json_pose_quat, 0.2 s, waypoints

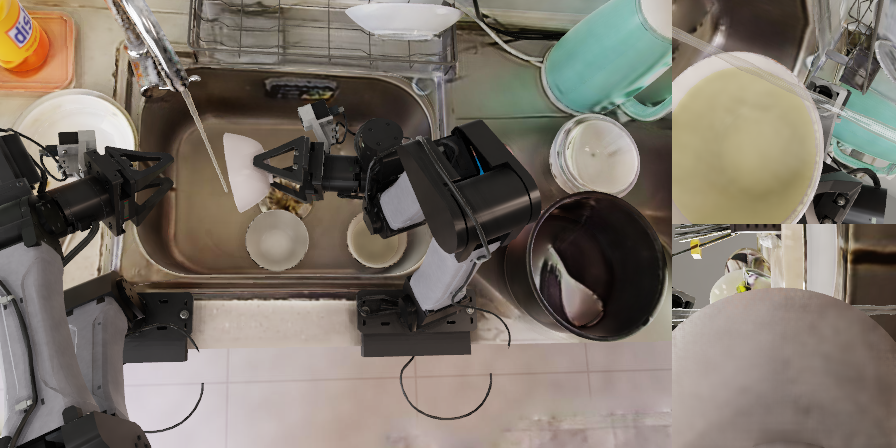R 217 16 290, 8 99 -14, -1 -14 -99, 91. L 191 156 362, 50 -73 -46, 51 -17 84, 40. Camera -5 5 1049, 18 -12 -98, -2 -99 12
{"right": {"position": [0.217, 0.016, 0.290], "rotation": [0.657, -0.753, 0.032, -0.027], "gripper": 0.091}, "left": {"position": [0.191, 0.156, 0.362], "rotation": [0.517, 0.762, 0.384, 0.069], "gripper": 0.040}}

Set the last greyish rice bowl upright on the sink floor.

{"right": {"position": [0.214, 0.015, 0.297], "rotation": [0.665, -0.746, 0.016, -0.032], "gripper": 0.050}, "left": {"position": [0.189, 0.152, 0.364], "rotation": [0.529, 0.757, 0.379, 0.065]}}
